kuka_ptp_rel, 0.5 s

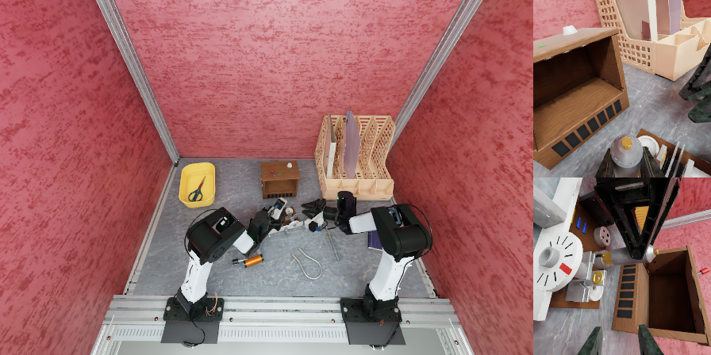R joints 10 109 40 37 -50 -101, 376 -109 72, 40 85 -34, 37 19 91, 30. L joints -42 117 40 65 -8 7, 374 -8 81, 81 -55 -22, -58 -80 -14, 23. Camera -119 63 891, 63 -1 -77, 0 -100 1

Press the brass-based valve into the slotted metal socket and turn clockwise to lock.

R: GRIP(29.9)
L: PTP_REL {A1 -1.05, A2 0.26, A3 0.51, A4 -0.77, A5 -6.12, A6 -6.39}
L: GRIP(12.8)
